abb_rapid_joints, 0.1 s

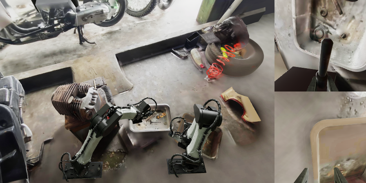R joints -13 116 9 31 4 -74, 173 -343 -240, 22 -13 -97, 84 -48 26, 37. L joints -47 133 81 -21 -18 37, 355 -16 -181, 41 1 -91, -90 -15 -41, 15. Camera -143 -3 865, 56 -3 -83, -4 -100 0
T_ROB_R: MoveAbsJ [-12.9,115.7,8.8,31.5,4.2,-74.2], vmax, fine, tool0;
T_ROB_R: g_MoveTo 37.4;
T_ROB_L: MoveAbsJ [-47.2,133.4,81.3,-21.3,-18.1,36.7], vmax, fine, tool0;
T_ROB_L: g_MoveTo 14.7;

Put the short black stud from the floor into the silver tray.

T_ROB_R: g_MoveTo 38.1;
T_ROB_L: MoveAbsJ [-45.3,140.6,82.1,-13.5,-14.5,42.3], vmax, fine, tool0;
T_ROB_L: g_MoveTo 0.0;
